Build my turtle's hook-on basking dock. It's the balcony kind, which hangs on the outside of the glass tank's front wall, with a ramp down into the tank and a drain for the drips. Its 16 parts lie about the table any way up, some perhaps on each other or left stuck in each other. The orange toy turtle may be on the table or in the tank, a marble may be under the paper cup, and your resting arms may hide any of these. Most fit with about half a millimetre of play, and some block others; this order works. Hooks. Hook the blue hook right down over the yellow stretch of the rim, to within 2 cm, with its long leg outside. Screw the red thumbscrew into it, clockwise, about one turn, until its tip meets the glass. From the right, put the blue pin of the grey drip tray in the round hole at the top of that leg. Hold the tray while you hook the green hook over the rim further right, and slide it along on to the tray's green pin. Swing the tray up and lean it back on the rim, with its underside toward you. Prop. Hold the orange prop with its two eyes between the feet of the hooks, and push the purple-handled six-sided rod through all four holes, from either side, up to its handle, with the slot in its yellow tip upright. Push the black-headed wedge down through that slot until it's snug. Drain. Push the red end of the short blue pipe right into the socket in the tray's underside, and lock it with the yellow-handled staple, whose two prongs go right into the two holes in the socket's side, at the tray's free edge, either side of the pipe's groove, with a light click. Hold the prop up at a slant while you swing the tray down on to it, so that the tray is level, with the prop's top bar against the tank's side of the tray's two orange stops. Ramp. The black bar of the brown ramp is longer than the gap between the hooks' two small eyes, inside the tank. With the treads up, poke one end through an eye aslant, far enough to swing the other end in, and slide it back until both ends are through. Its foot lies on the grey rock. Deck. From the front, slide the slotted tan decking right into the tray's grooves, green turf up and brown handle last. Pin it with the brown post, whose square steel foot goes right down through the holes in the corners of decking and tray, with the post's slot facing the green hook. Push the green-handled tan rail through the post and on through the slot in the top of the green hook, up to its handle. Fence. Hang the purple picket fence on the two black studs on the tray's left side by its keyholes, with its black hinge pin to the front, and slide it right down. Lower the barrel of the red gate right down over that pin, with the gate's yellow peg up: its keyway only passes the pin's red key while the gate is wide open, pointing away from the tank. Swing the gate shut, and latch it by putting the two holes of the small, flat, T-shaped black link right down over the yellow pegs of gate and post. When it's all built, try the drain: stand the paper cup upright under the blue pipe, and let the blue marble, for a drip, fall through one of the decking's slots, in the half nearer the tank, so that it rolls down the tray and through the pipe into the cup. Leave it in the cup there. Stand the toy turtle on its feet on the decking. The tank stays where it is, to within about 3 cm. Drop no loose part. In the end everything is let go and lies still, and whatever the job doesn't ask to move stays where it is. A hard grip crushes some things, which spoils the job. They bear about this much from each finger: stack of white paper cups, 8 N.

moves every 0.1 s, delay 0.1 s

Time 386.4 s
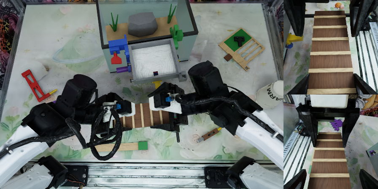C571 R501661288414551499493490599089 L485667285578562508505507400072

R501504494497498501500
R500502496
R501502497 L500498501
hold
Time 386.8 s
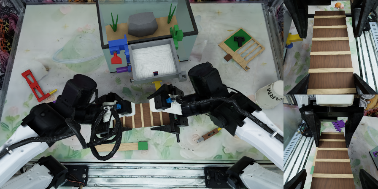C571 R501662287413550496491493599089 L485667285578562508505507400072

hold
hold
hold
R493504501
R488507501
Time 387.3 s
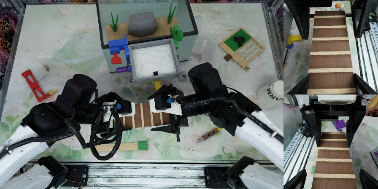C571 R501662287413549496491492599089 L485667285578562509505507400072

R485509501
R484510502
R486509504500503499500
R488507505501503499500
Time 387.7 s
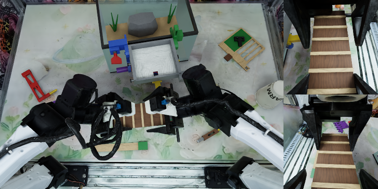C571 R497664286413549494489493599089 L485667285578562508505507400072

R490507504501503498500
R490507504500503498500
R490508503500503498500
R491508503500503498500
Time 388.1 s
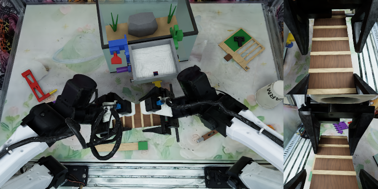C571 R494665286413549494489492599089 L485667285577563509506507400072

R494507504500503498500 L501499501
R496506504500503498500 L501499501
R497505504500503498500 L502499501
R498505503500503498500 L502499501
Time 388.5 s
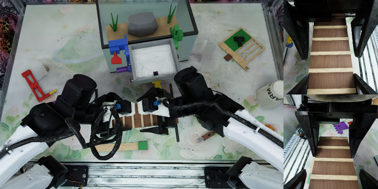C571 R493666287413548495490492599089 L485667286577563509506507400072

R498505503500503498500
R499506502500502498500
R499505501
R500505501
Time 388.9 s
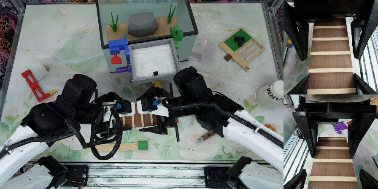C571 R493666287413549497491491599089 L485667286577563509506507400072

R500504500
R501504500
R501503499 L501499499
R501502499 L501498499
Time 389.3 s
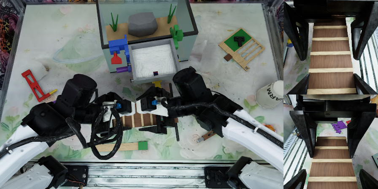C571 R492667288413550497492491599089 L485667286577563509506507400072

R501502499 L501498499
R501502499 L501498499
R501502499 L501498499
R501502499 L501498499
R501502499 L501498499
R501502499 L501498499
L501498499
L501498499
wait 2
R499502499499499501500
R498504499499498502500
R498503499
R498501499 L501498500
R499498500 L502497501
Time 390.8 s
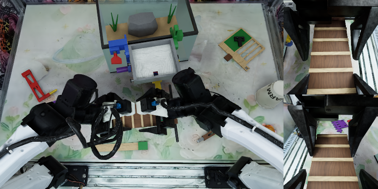C571 R492668287413550496491493599089 L485668285577564509506506400072

R499498500 L502497501
R499498500 L502497501
R498498500 L501497502
R499498500 L501498502
R499498500 L501498501
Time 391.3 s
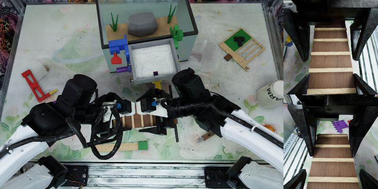C571 R492669287413549495491493599089 L485668286577563509506506400072

R499497499 L501498500
R499498499
hold
hold
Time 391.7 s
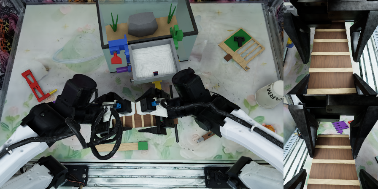C571 R492668287412548495490492599089 L485667286578563509506507400072

hold
R500499500500501500460
R501499500501501500460
R501500501500501500460 L499502501
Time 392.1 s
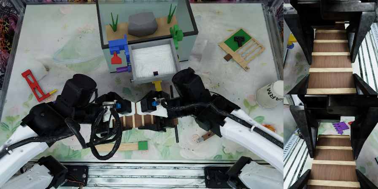C571 R492668287412547494489492599072 L485667286578562509506507400072

R501500502500501500460 L499502501
R501500501500501499460 L499502501
L499502500
L499502500
L499502500
L499502501
L499502501
L499502500
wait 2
L499502501
L499502501
L499502500
L499502500
L499502500
L499502500500500501516
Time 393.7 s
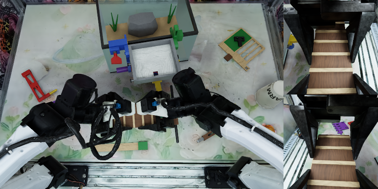C571 R492668287412548495490492599072 L485666286578562509505507400072

L499502500500500501516
L499502500500500501515
R496493502503499504490 L496507497497500503500
R495491503504499505490 L495510495495499504500
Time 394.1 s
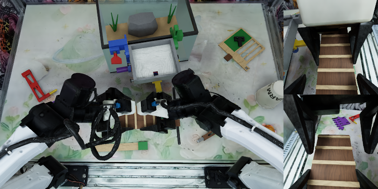C571 R493670286415552495491496600072 L486664287580559511505512401087

R495491503504499505490 L495510495495499504500
R495492502503499505490 L489504494495499503500
R497494501502499504490 L483497495496499503500
R498496500501499503490 L478489495498500502500
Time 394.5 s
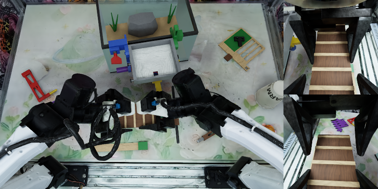C571 R492668288413549497492492599072 L484666286578562510506508401087

R499499498 L478484494
R500500497 L485491492
R501501497 L491499491497502501500
R501500498 L496504492497502501500
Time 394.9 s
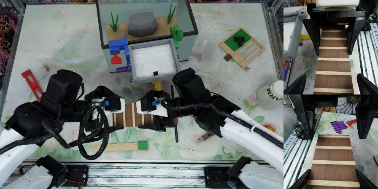C571 R492668288412548496491492599072 L479661286578561511506510401087

L498503495497501501500
L498502497
L499501498
hold
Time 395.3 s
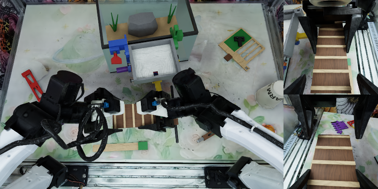C571 R492668287412548496491492599072 L479661285578562509506508400087

hold
hold
hold
hold
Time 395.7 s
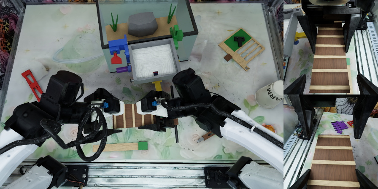C571 R492668287412547496491492599072 L479661285578562509505507400087

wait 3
R505484511500504500490 L489485508504498497500
R509467522499508501490 L477469516508497494500
R512450532500511503490 L472459518511497492500
R512439537501512505490 L475457510512500492500
R508458523500508503490 L487467503508505494500
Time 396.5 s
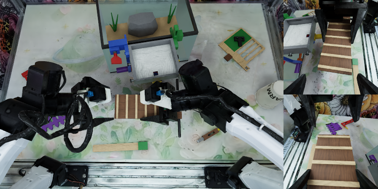C571 R495656296411545505501491600072 L470650293581555522515517403087

R504481509498504501490 L497475503504508496500
R502498500497501499490 L511486506498512497500
L519495508495513499500
L517502504494511500500
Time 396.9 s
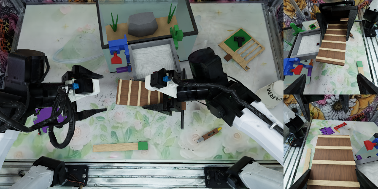C571 R497652298411545508505492600072 L471642298584551517508520402087

R499497500 L518506499494510500500
R499497501 L516503495496508500500
R499496501 L517503497496508500500
R499496501 L514505499496506501500
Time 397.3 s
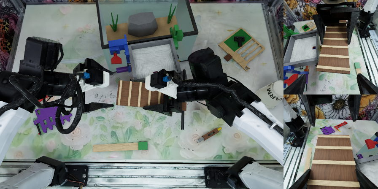C571 R497652298411545508505493600072 L476644299584553507499514401087

R499496501 L512505499496505501500
R499497501 L510504498497505500500
R499498501 L510504498497504500500
L510504498497504500500
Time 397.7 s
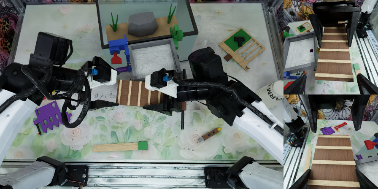C571 R497651298411545508505493600072 L479645300584554502495512401087

L510503497497504500500
L508502498497503500500
L505501497498502500500
L503501496
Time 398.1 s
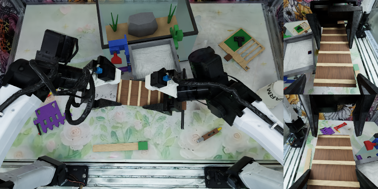C571 R497651298411544508505493600072 L481646300584554500493510401087

L503501496
L502501496
L503501496
L502501496
L501501497
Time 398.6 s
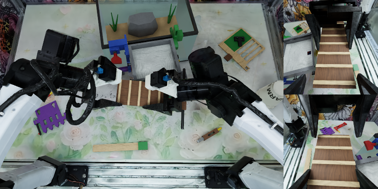C571 R497651298411544508505493600072 L482646300584554499492510401087

hold
hold
hold
hold
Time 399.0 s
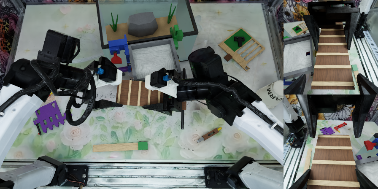C571 R497651298411544508505493600072 L482646299584554498492510401087

L508504499499501501500
L514506498
L514507499
L512509504
L509512507501497502500
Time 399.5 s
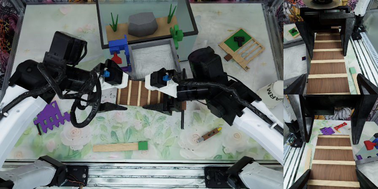C571 R497651298411544508505493600072 L486646297585553494488508401087

L509513507501497502500
L508513507501497502500
L505512508501497502500
L505511508501497502500
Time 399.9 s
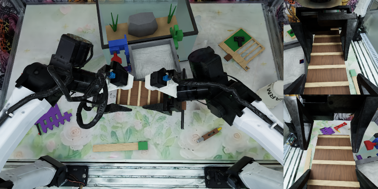C571 R497651298411544508505493600072 L489648296585553493488508401087

L505511508502497502500
L506512507502497503500
L504511507502497503500
L502510508501496503500
